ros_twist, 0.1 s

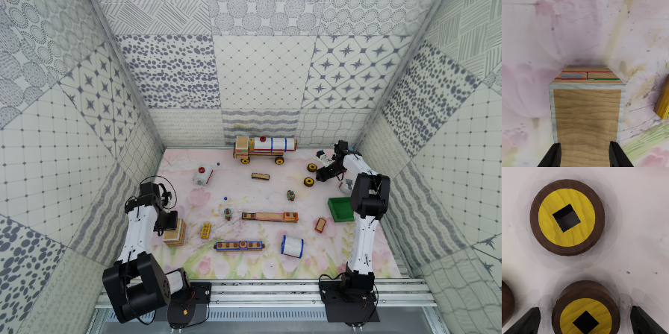R 529 -337 23, 30 15 -94, 45 -89 0, 74. L 218 380 109, 15 2 -99, 7 -100 -1, 40. Camera -112 59 894, 63 -1 -78, -1 -100 0

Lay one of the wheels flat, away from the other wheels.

right_twist: {linear: {x: 0.000, y: 0.000, z: 0.000}, angular: {x: 0.00, y: 0.00, z: 0.00}}
right_gripper: {position: 0.074}
left_twist: {linear: {x: 0.000, y: 0.000, z: 0.000}, angular: {x: 0.00, y: 0.00, z: 0.00}}
left_gripper: {position: 0.040}
